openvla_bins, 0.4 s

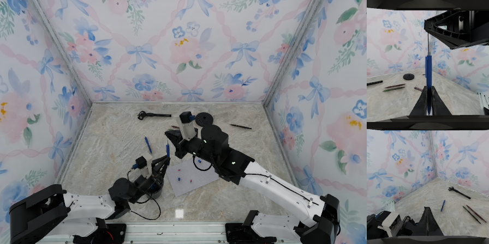R -51 43 649, -82 -32 47, 57 -47 67, 0. L -64 142 715, 68 -68 28, 68 44 -59, 9. Camera 888, 1 -63 -78

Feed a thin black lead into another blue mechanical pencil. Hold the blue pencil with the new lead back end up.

128 136 135 128 128 128 0 127 127 127 128 128 127 0
